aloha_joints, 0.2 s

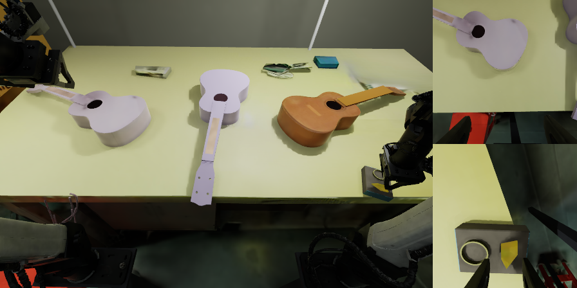R joints -33 91 58 -54 11 75, 212 -473 56, -7 -18 -98, -95 31 1, 35. L joints 13 77 99 -83 6 12, 278 348 311, 50 1 -87, 1 -100 0, 80. Camera -85 -3 553, 65 1 -76, 2 -100 0
[0.232, 1.341, 1.726, -1.446, 0.107, 0.201, 0.85, -0.569, 1.591, 1.007, -0.950, 0.190, 1.311, 0.38]

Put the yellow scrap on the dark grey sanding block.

[0.232, 1.341, 1.726, -1.446, 0.107, 0.201, 0.85, -0.567, 1.520, 1.213, -1.210, 0.180, 1.313, 0.74]
